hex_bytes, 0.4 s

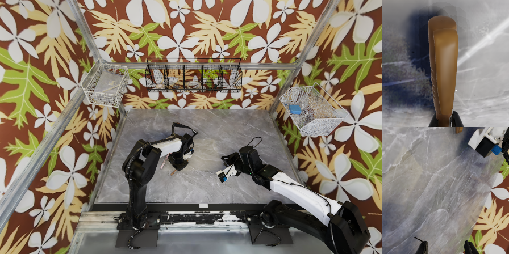R 182 746 375, -50 66 56, -45 -75 49, 30. L -72 863 384, -6 99 -11, 71 -3 -70, 10. Camera 884, 0 78 63, 100 0 0

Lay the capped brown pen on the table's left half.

8017F17FC80C806803AC58017FA8008047F97EBFFF
